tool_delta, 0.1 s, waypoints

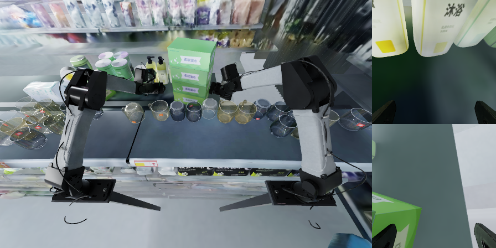R 176 527 618, -23 75 62, 93 36 -10, 92. L -202 543 703, 31 60 74, 95 -18 -26, 92. Camera 545, -2 81 59, 100 3 0

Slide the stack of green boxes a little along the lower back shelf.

R545440540528514468500 L500500500500500499500
